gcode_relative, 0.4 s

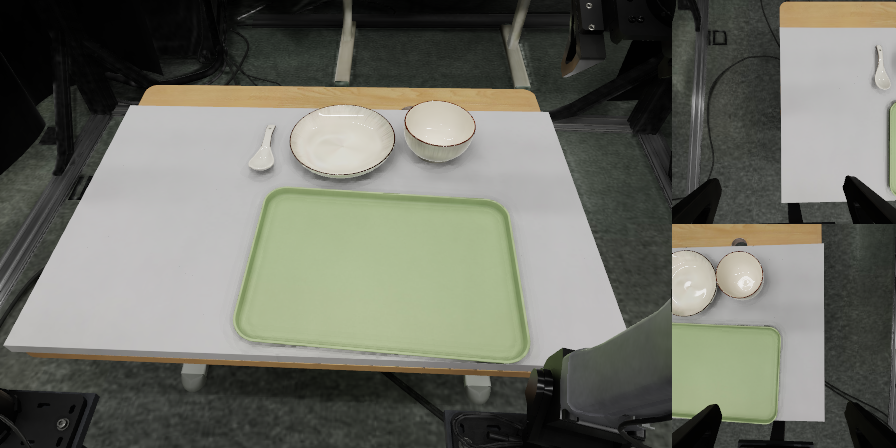R 277 -347 302, 44 3 -90, 1 -100 -2, 91. L 278 349 304, 48 -2 -88, 0 -100 2, 91. Camera -142 -105 562, 63 5 -78, 5 -100 -3

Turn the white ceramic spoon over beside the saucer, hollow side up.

T1 G91 G1 X0.0 Y0.0 Z0.0 A0.0 B0.0 C0.0 S91.9
T2 G91 G1 X0.4 Y-0.4 Z0.6 A0.0 B0.0 C0.0 S91.6
